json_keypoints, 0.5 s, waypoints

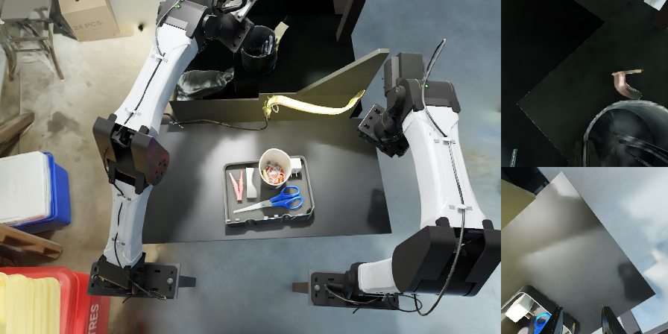R 313 -279 165, 13 -10 -99, -56 -83 1, 33. L 551 21 218, 51 -46 -72, -67 -74 0, 5. Camera 0 -5 876, 32 0 -95, 5 -100 1
{"right": {"points": [297.5, -267.8, 283.5, 327.8, -257.4, 164.8, 297.9, -301.1, 165.2]}, "left": {"points": [489.8, 76.8, 304.9, 542.8, 12.1, 218.0, 559.6, 30.8, 217.9]}}

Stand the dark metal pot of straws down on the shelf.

{"right": {"points": [297.5, -266.9, 283.5, 328.2, -256.5, 164.9, 297.7, -300.6, 165.2]}, "left": {"points": [418.4, 112.9, 365.6, 472.8, 50.8, 278.0, 486.1, 65.7, 278.0]}}
